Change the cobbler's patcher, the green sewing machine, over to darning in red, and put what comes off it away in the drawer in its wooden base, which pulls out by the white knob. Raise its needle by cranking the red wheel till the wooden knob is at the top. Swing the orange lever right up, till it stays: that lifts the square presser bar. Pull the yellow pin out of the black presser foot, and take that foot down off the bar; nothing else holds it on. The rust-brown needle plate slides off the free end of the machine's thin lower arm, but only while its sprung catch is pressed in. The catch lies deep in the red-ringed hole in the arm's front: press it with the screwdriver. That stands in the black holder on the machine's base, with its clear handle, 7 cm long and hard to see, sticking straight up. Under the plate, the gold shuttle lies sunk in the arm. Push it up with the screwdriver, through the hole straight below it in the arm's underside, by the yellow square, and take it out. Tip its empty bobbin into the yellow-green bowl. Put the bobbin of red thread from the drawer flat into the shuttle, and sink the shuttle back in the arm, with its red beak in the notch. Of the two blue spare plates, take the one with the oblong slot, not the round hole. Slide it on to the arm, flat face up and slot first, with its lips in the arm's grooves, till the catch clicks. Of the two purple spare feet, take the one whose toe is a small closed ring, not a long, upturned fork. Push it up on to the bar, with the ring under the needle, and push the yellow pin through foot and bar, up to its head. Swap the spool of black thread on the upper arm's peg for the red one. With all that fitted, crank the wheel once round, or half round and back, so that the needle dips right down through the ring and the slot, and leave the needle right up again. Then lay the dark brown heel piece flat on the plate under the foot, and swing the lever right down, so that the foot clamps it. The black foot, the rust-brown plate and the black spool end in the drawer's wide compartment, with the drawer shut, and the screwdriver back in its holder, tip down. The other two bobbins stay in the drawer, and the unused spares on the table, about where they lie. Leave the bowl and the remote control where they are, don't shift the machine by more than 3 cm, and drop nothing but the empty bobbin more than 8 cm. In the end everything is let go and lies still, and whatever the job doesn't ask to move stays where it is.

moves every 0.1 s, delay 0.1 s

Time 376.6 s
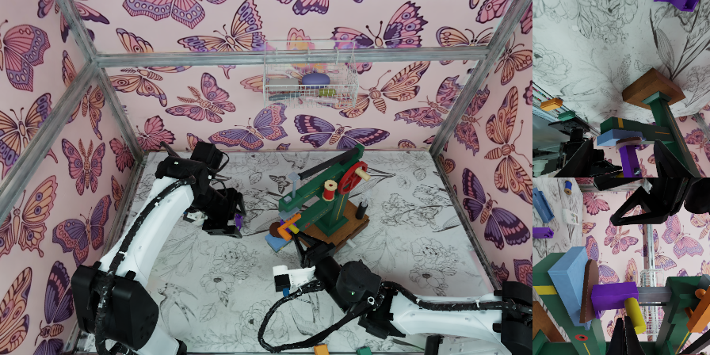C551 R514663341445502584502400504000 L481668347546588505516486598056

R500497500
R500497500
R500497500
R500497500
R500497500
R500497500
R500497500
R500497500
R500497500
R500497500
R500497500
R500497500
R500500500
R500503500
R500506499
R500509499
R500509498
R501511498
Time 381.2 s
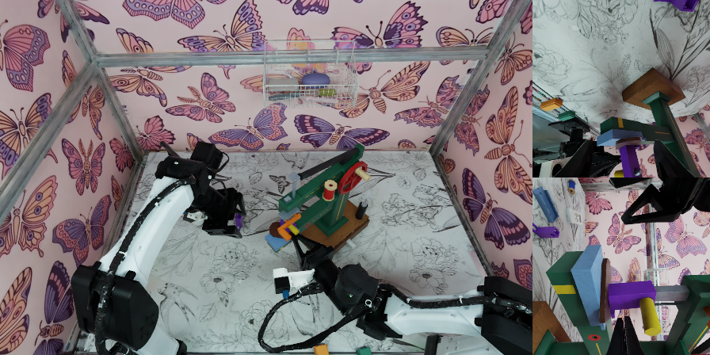C551 R514667342445503584502400505000 L481668347546588505516486598056

R492492507
R491489507502499503500
R492487506502499504500
R493486504502499504500
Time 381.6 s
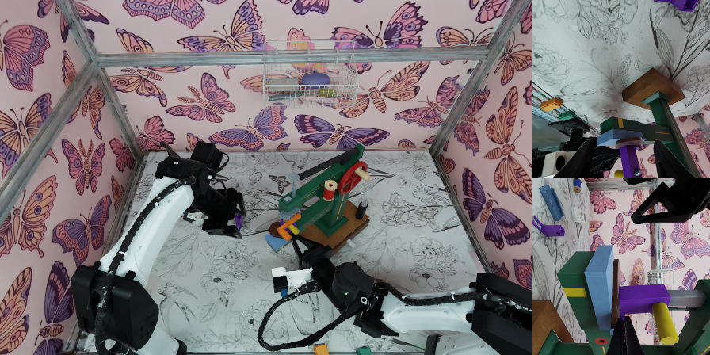C551 R514670343446505584500400506000 L481668347546588505516486598056

R495486503502499504500
R495487503502499504500
R495487503502499504500
R495487503502499504500
R496488502502500504500
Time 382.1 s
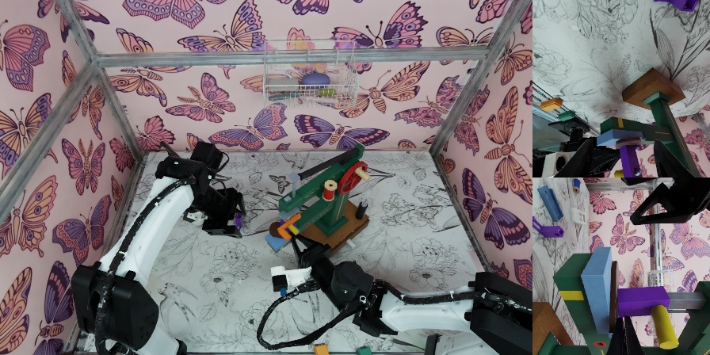C551 R513669344445504584501400506000 L481668347546588505516486598056

R497491501502500503500
R499495501
R499497500
R500497500
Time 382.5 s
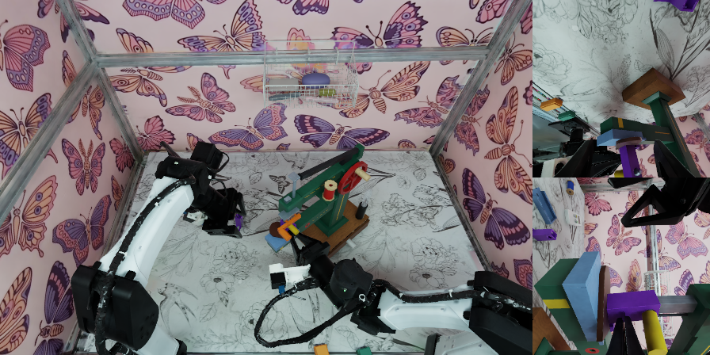C551 R512667344445502583503400504000 L481668347546588505516486598056

R500498500
hold
hold
hold
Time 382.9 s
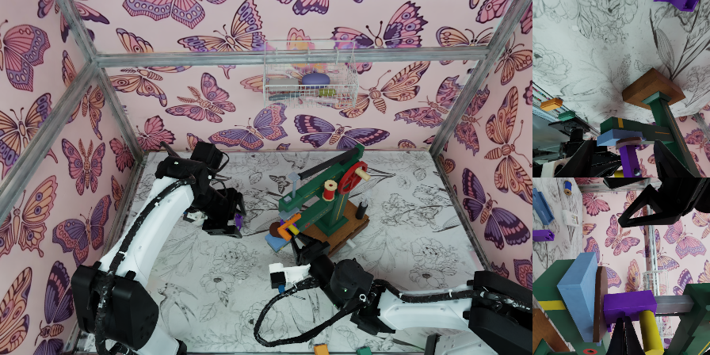C551 R512666344445501583504400504000 L481668347546588505516486598056

hold
R499500501
hold
R498500502
R499501502
R499502503
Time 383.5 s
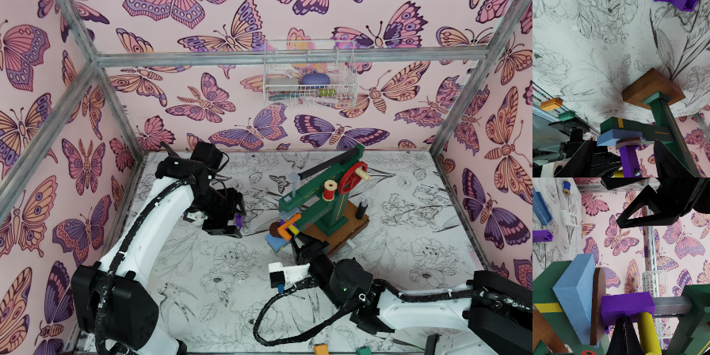C551 R512666344445500583504400503000 L481668347546588505516486598056

R499502503
R499502503
R499501502
hold
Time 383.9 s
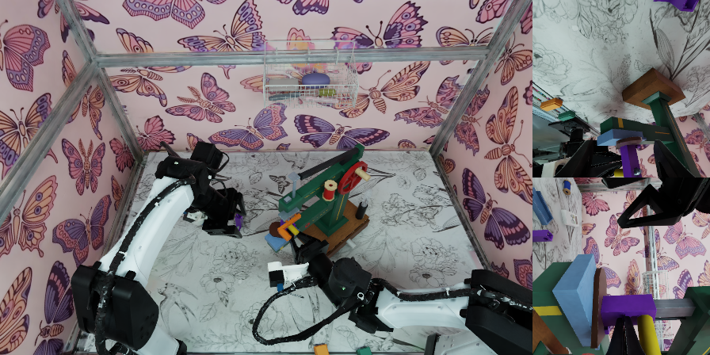C551 R511666345445501584504400504000 L481668347546588505516486598056

hold
hold
hold
hold
hold
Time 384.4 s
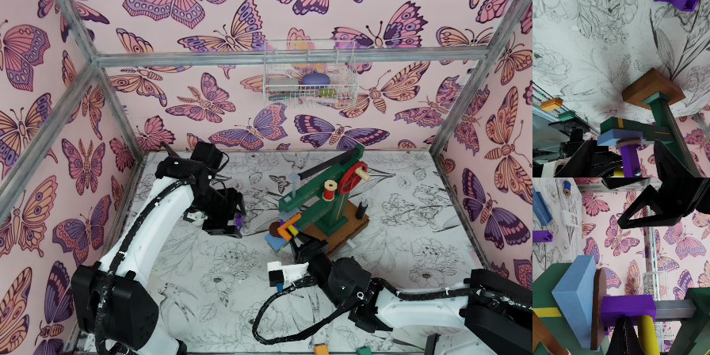C551 R511666345445501583504400504000 L481668347546588505516486598056

hold
R498503496499499499500
R495505491499497499500
R491505485499495499500
R488505481499494499500
R484505475499492499500
R484505474499492499500
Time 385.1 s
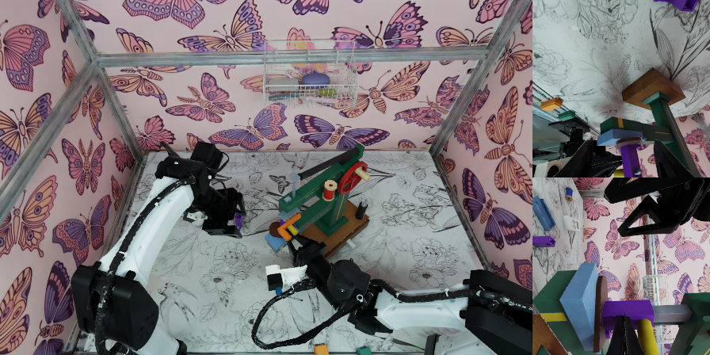C551 R509666342442501582504400504000 L481668347546588505516486598056

R490503472499492499514
R496501470499493499508
R505498471499495498514
R513498473499498498506
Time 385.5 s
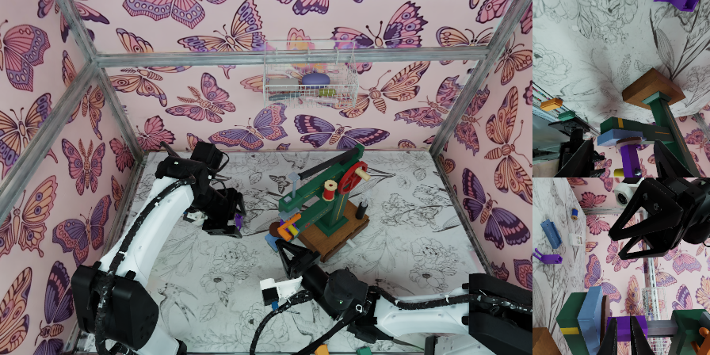C551 R505666336436500577504400504010 L481668347546588505516486598056

R518502479498500497506
R517508483498501496500
R514513490498502495500
R512513491498502495508
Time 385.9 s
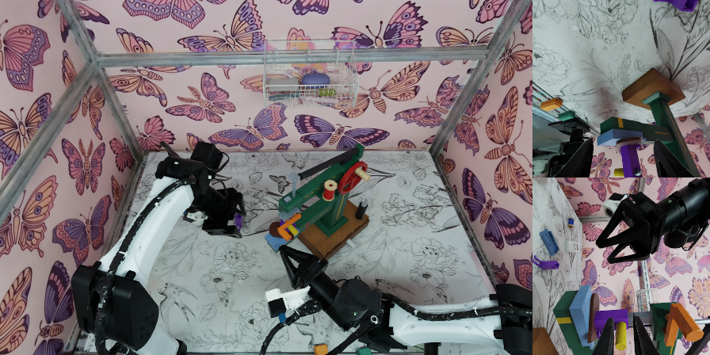C551 R507661329433498574507400503016 L481668347546588505516486598056

R512513491498501495508
R513510489498501495505
R513509489498501496500
R512510489498501496500
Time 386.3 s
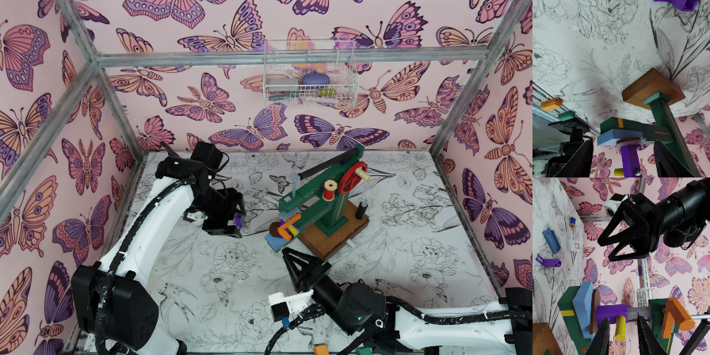C551 R508660327433498574506400503024 L481668347546588505516486598056

R512513491498501495500
R510515493498501495500
R509514495498501495500
R508514496498501496500
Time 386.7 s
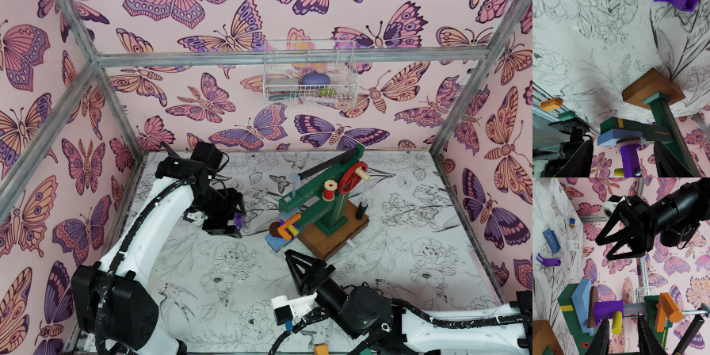C551 R510659325433498574506400503024 L481668347546588505516486598056

R507514496498501496500
R507513496498501496500
R507513496498501496500
R506511497499501497500
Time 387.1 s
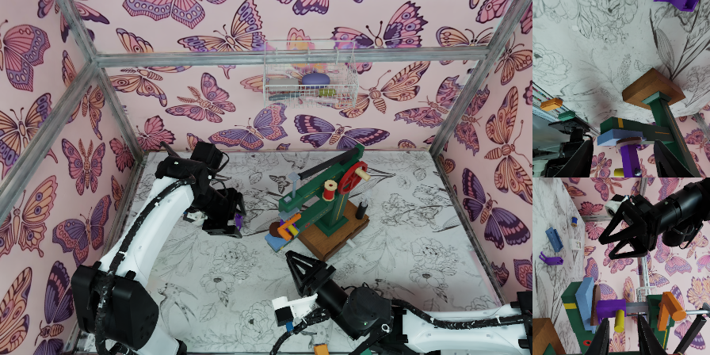C551 R510660325433499574505400504024 L481668347546588505516486598056

R504507498
R502503499
hold
hold
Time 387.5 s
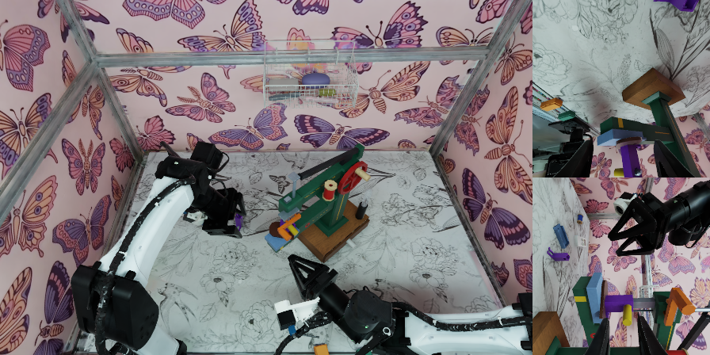C551 R511663324434502575502400504024 L481668347546588505516486598056

hold
hold
hold
hold
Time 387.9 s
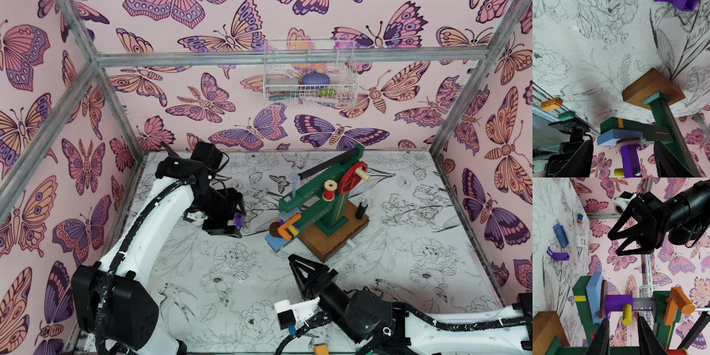C551 R512663324434502575502400504024 L481668347546588505516486598056

hold
hold
hold
hold
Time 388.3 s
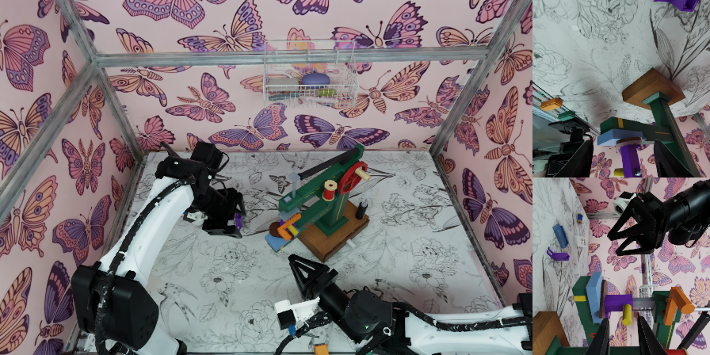C551 R512663324434502575502400504024 L481668347546588505516486598056

hold
hold
hold
hold
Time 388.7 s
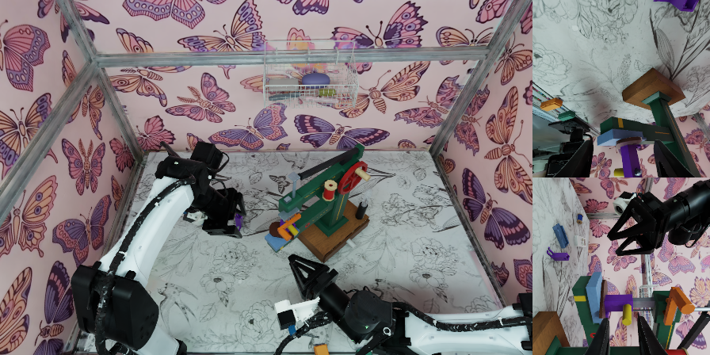C551 R512663324434502575502400504024 L481668347546588505516486598056

done
